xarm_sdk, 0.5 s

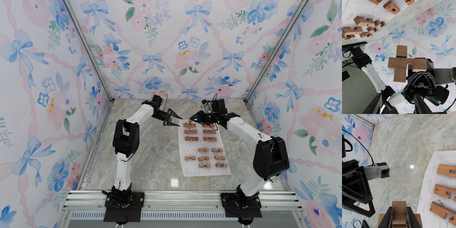R 405 -68 185, 38 73 -57, 21 -66 -72, 18. L 381 15 185, -22 -94 -26, 83 -32 45, 41. Camera -123 67 879, 63 0 -78, 0 -100 1
right.set_servo_cartesian([405.0, -67.9, 184.7, -128.3, -23.9, -9.4])
right.set_gripper_position(161)
left.set_servo_cartesian([381.1, 15.2, 184.5, 119.8, 58.7, 12.7])
left.set_gripper_position(375)

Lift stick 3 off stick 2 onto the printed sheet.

right.set_servo_cartesian([405.0, -67.9, 184.8, -128.3, -24.0, -9.4])
right.set_gripper_position(36)
left.set_servo_cartesian([374.9, -17.8, 174.6, 114.5, 56.6, 10.0])
left.set_gripper_position(376)
